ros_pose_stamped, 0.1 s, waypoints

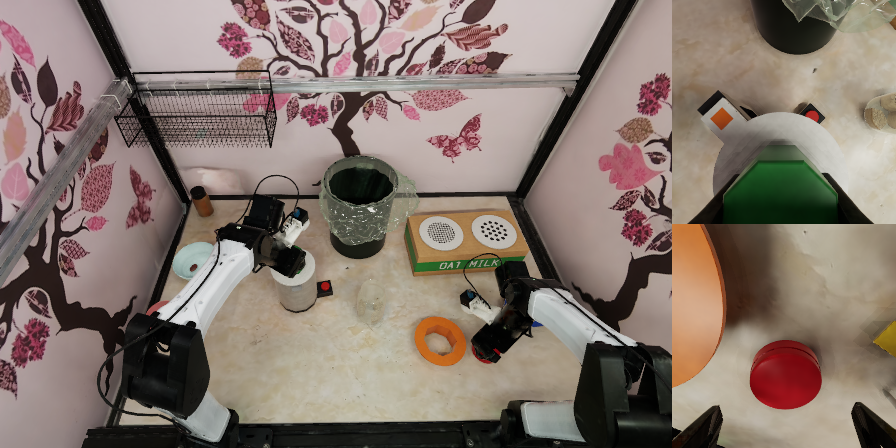R 205 -315 56, 2 1 -100, 62 -79 0, 91. L 372 168 181, 42 -28 -86, -57 -82 0, 56. Camera -132 62 905, 65 0 -76, -2 -100 -1
right_pose: {position: {x: 0.2045, y: -0.3153, z: 0.0558}, orientation: {x: -0.945, y: -0.327, z: -0.012, w: 0.002}}
right_gripper: {position: 0.0906}
left_pose: {position: {x: 0.3721, y: 0.1678, z: 0.1807}, orientation: {x: 0.922, y: -0.286, z: 0.249, w: 0.077}}
left_gripper: {position: 0.0560}

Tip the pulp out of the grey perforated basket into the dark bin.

right_pose: {position: {x: 0.2082, y: -0.2878, z: 0.0974}, orientation: {x: -0.930, y: -0.351, z: -0.081, w: 0.067}}
right_gripper: {position: 0.0914}
left_pose: {position: {x: 0.3735, y: 0.1670, z: 0.2421}, orientation: {x: 0.920, y: -0.284, z: 0.257, w: 0.079}}
left_gripper: {position: 0.0151}
